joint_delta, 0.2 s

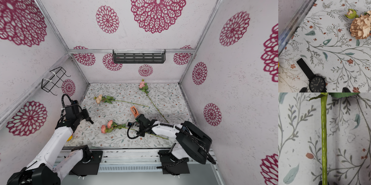R joints 49 87 36 -13 -14 -25, 173 -42 24, 11 47 -88, 98 -22 1, 3. L joints 12 57 33 -20 -9 -8, 286 387 140, 67 30 -68, 40 -92 0, 43. Camera -62 -60 797, 64 0 -77, -1 -100 0

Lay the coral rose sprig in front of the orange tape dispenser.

R507514496520487500497 L500500500500500500501
